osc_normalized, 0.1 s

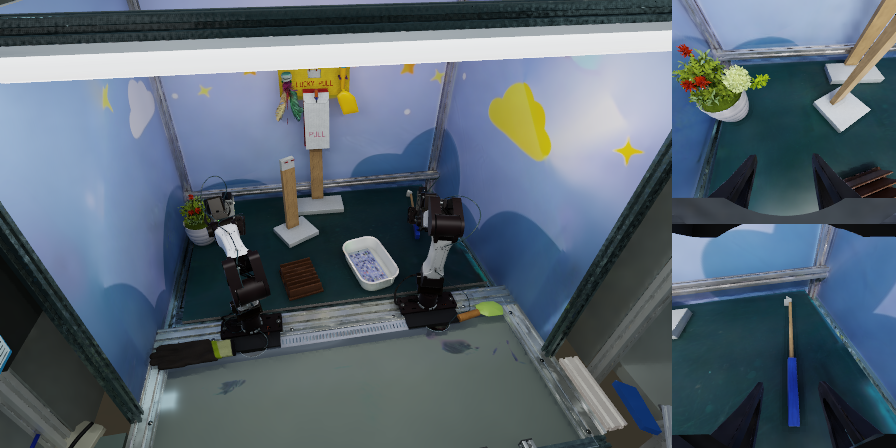R 381 -388 116, 85 -18 -49, -20 -98 -1, 60. L 300 345 211, 81 -7 -58, -8 -100 0, 59. Camera -795 143 1051, 77 -12 -62, -15 -99 0

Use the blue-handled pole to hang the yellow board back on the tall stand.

[0.000, 0.000, 0.000, 0.000, 0.000, 0.000, -0.29, 0.000, 0.000, 0.000, 0.000, 0.000, 0.000, -0.27]
